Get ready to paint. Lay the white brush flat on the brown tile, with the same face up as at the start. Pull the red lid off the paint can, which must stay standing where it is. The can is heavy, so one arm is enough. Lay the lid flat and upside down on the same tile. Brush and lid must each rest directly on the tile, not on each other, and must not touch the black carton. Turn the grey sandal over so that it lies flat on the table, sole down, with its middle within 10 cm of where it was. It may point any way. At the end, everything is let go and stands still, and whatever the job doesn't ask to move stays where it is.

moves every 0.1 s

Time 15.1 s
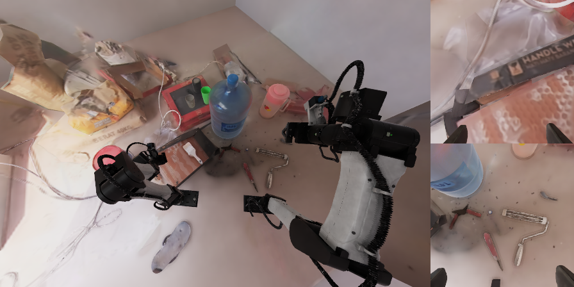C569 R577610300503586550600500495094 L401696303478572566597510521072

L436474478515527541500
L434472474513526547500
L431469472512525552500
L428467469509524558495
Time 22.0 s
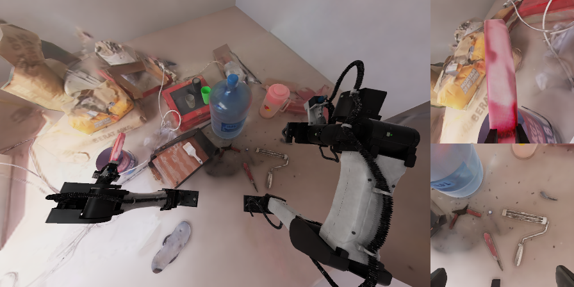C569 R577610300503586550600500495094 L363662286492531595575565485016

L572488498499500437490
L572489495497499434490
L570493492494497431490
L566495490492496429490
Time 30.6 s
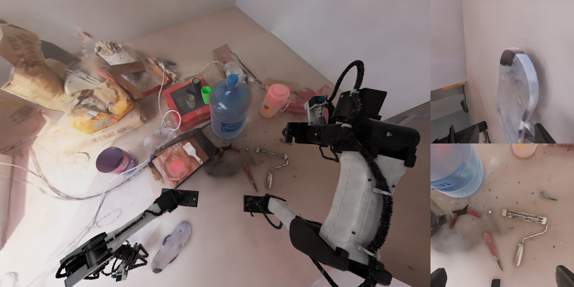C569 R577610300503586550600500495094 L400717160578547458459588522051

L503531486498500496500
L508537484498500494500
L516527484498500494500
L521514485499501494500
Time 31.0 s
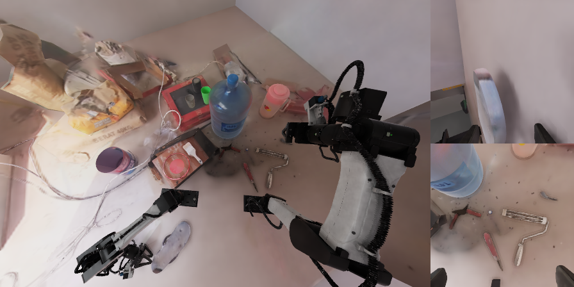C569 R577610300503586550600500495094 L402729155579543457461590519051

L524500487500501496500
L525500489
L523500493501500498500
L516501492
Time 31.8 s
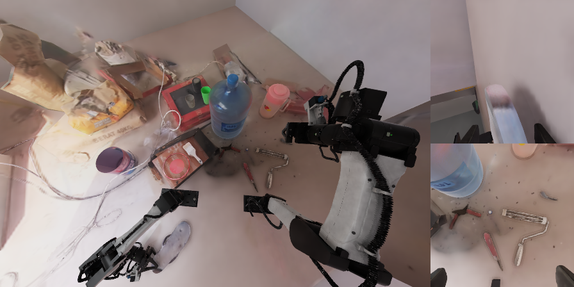C569 R577610300503586550600500495094 L412729151582536455470593520051

L498501500500497506500
L498501500500497506500
L498501500500497506500
L498501500500497505500
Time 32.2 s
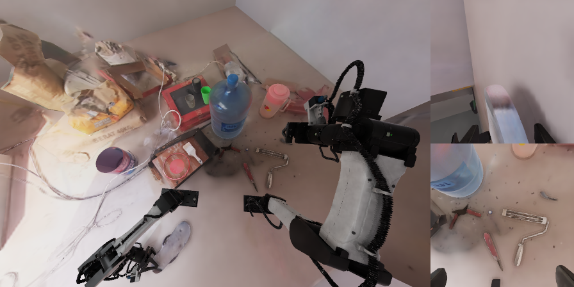C569 R577610300503586550600500495094 L412729151581538456467592520051

L498501500500498504500
L497501500
L497501500
L497500500
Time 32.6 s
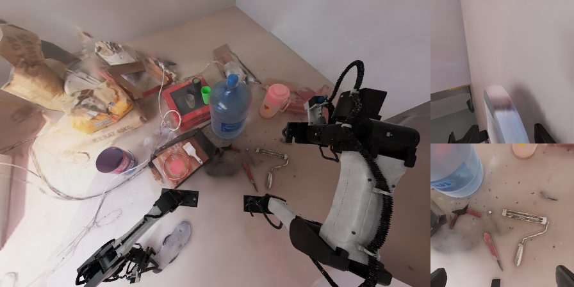C569 R577610300503586550600500495094 L412729151581540458465592520051

L498500499
L498500499499501501460
L498500499499501500460
L500496500500501498467
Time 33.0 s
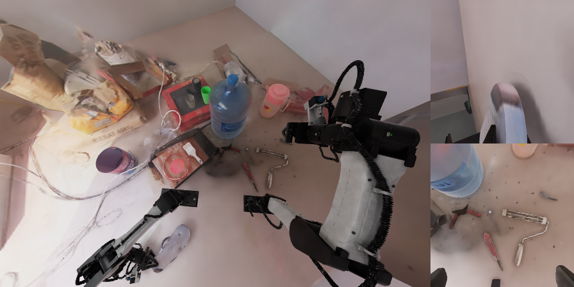C569 R577610300503586550600500495094 L412729150581540457465592519016

L500497502501500499483
L499501502500499501486
L499502502500498501486
L500502502500498501486
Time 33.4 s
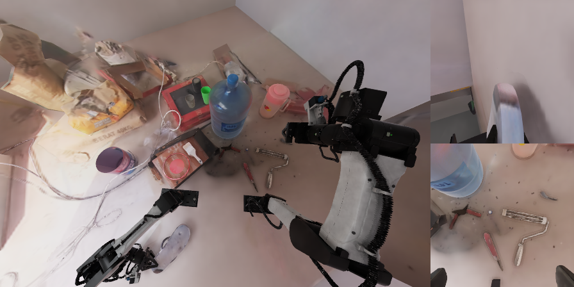C569 R577610300503586550600500495094 L412728150581539456467592520015

L499491502500498502490
L499480501500499503490
L501465509512501499490
L503453514525505495490
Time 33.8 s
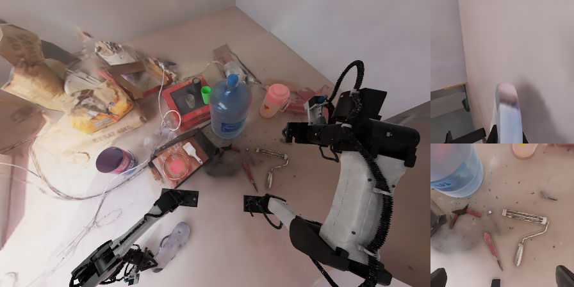C569 R577610300503586550600500495094 L412725152580546461460589522014

L505454521544514487490
L509459527559521480490
L513470534571528476490
L518476541578533474490
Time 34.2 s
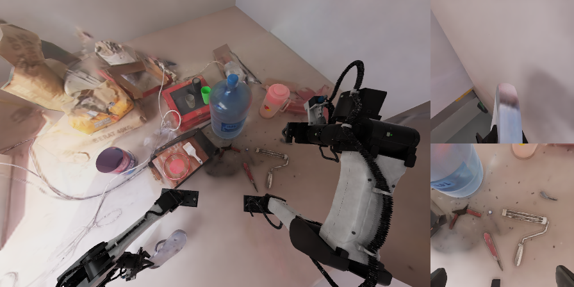C569 R577610300503586550600500495094 L411717158578558474469570564013

L520477546582536475490
L518475546583538478490
L516473544583540482490
L516473544583540484490
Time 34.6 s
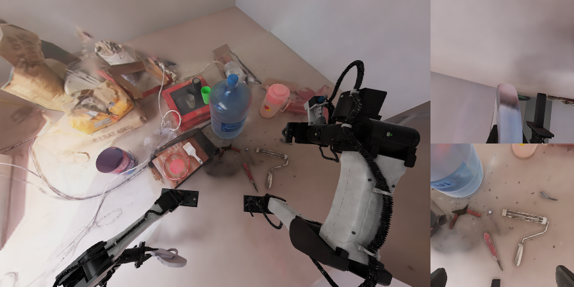C569 R577610300503586550600500495094 L413716170579561493500511599013

L518474545584541486490
L520475546585541488490
L523476548584540489490
L524477548583539490490
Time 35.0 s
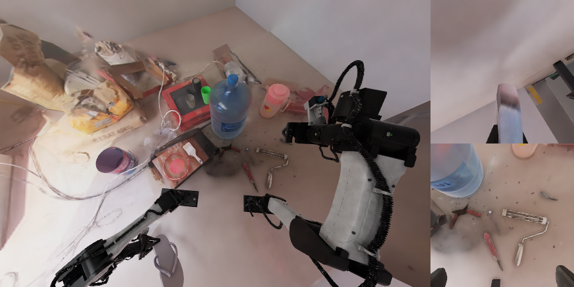C569 R577610300503586550600500495094 L415716181579560509532447578013

L525479544574534490490
L526482541567530489490
L527492534554524487490
L528502529545519485490
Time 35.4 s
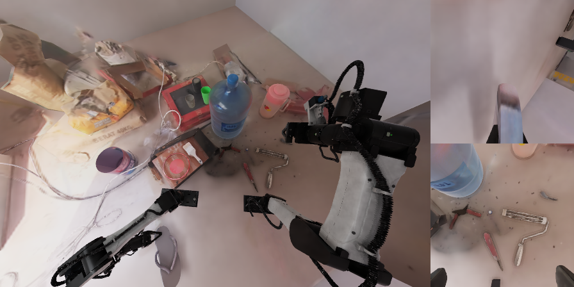C569 R577610300503586550600500495094 L416716188581557517548421540013

L527505522533515485490
L522503514524512486490
L517493508517510488490
L516491507516509489490
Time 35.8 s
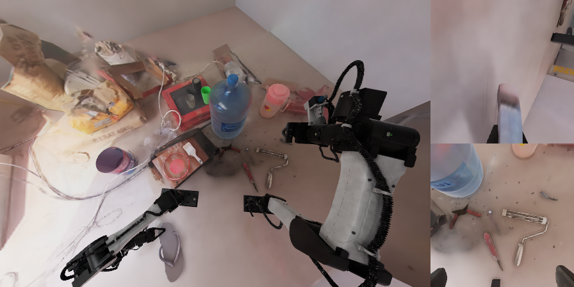C569 R577610300503586550600500495094 L418722192584550520545414524013

L516490507515509490490
L516490507515509490490
L516490507515509490490
L516490507515509490490
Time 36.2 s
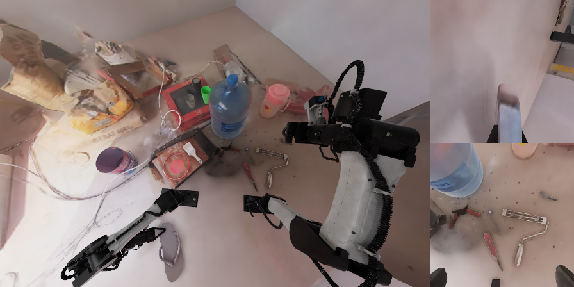C569 R577610300503586550600500495094 L419722192585549520545413521013

L515491506513507490490
L513490504511505492490
L509491503507503495490
L505491502505501497490
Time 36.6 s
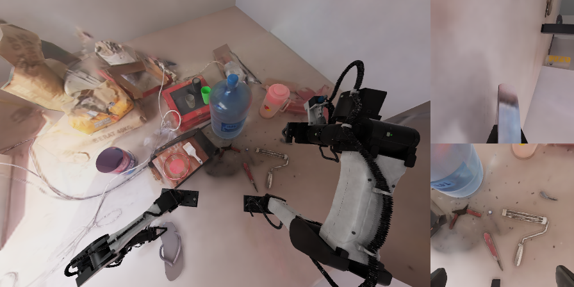C569 R577610300503586550600500495094 L421721193589542518541409511013

L503493502503500498490
L503495502
L502496502
L502497501
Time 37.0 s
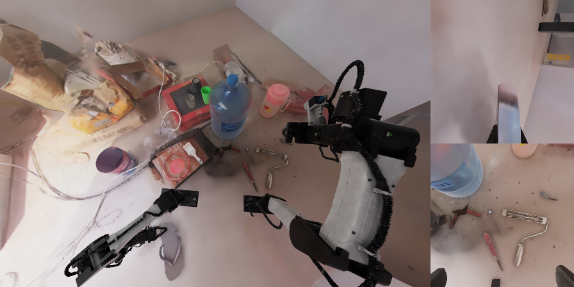C569 R577610300503586550600500495094 L422720193589541518540409508013

L501497501
L501497501
L501498501
L500498500
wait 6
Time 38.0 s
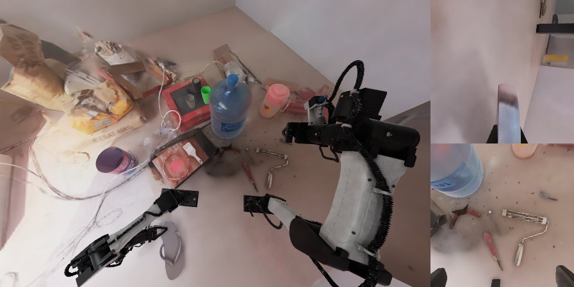C569 R577610300503586550600500495094 L422720194590540520539408507013

hold
L499500498
L499499498
L498503498498501501514
L497507498498501503500
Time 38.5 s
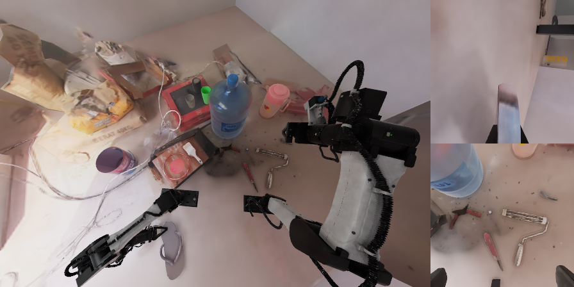C569 R577610300503586550600500495094 L422720194590540520539408508020

L495514497498501504520
L494521497498501505509
L488526496498501506514
L485530496498501506510
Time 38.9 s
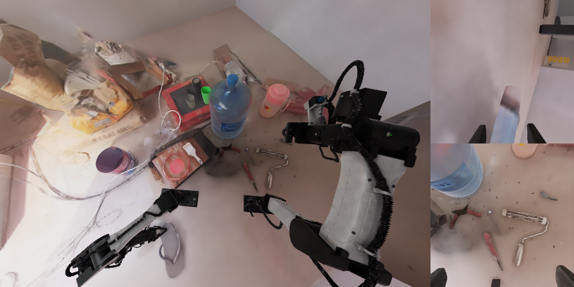C569 R577610300503586550600500495094 L420722193589542520540409510040

L478520495498501508515
L472507495498501510511
L474486495498502513523
L476467496498502515518
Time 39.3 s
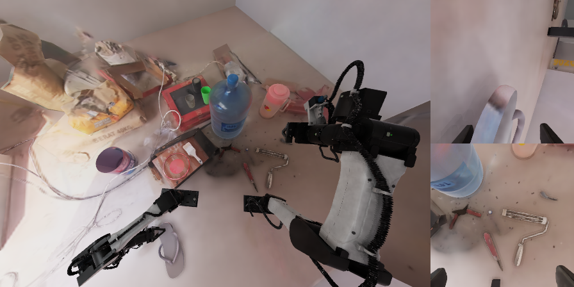C569 R577610300503586550600500495094 L417722192586546521545411512065

L480456496497503517523
L482456495496503519515
L487471497497504517514
L491485499498504514507
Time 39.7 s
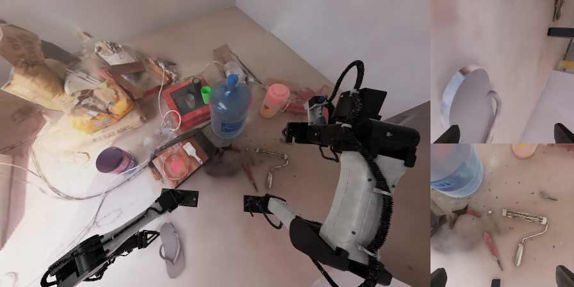C569 R577610300503586550600500495094 L415705192580556520554417515088

L491500498498504511500
L490508497498503509500
L488510495498503509500
L488510494498503508500
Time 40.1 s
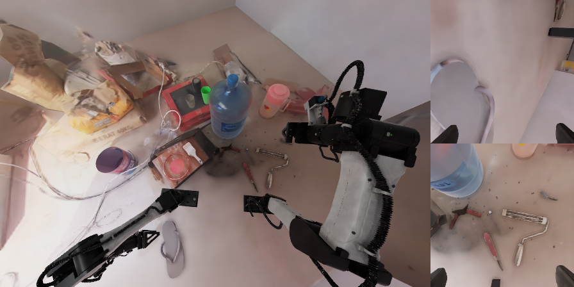C569 R577610300503586550600500495094 L415704193579557520556418514090

L489509495498503508500
L489509495498503508500
L490508495497503507500
L492505496498502506500
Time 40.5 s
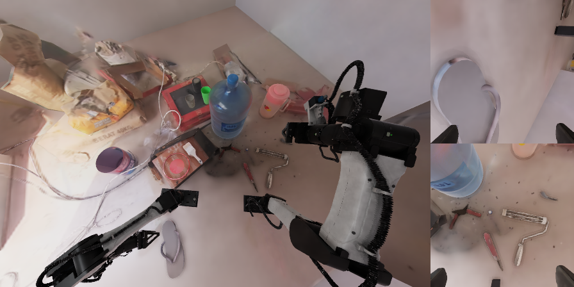C569 R577610300503586550600500495094 L414706192577561518560421514090

L494503497498501504500
L496502499
hold
hold
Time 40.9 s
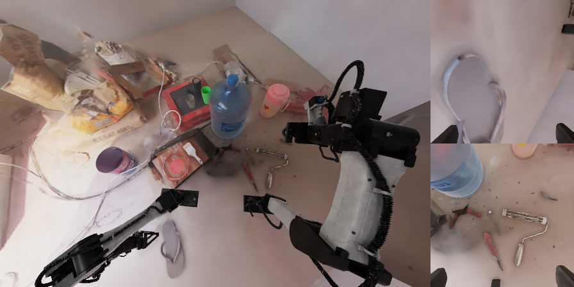C569 R577610300503586550600500495094 L412706191575564517562423515090

hold
hold
hold
hold
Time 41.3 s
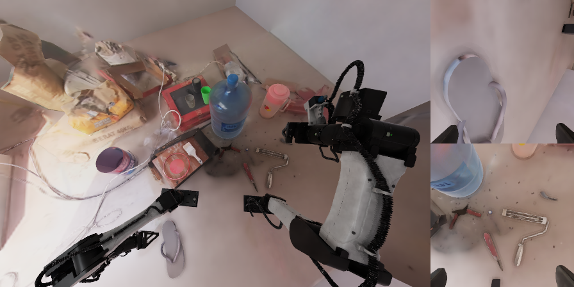C569 R577610300503586550600500495094 L412706191575564517562423514090

hold
hold
hold
hold
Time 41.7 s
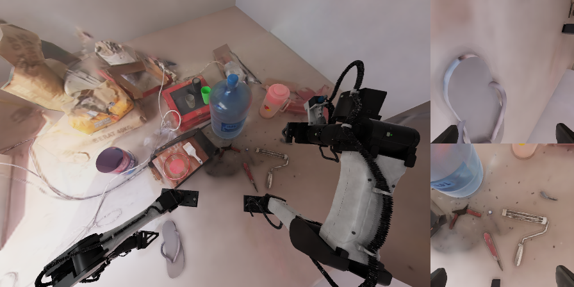C569 R577610300503586550600500495094 L412706191575564517562423514090

hold
hold
hold
hold
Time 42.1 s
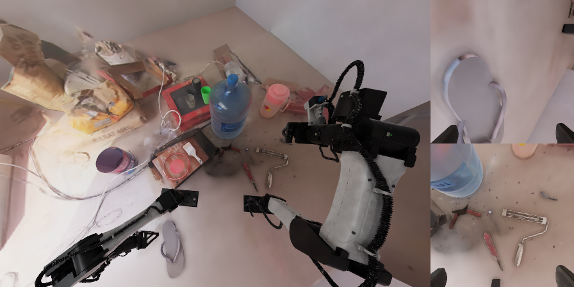C569 R577610300503586550600500495094 L412706191575564517562423514090

done
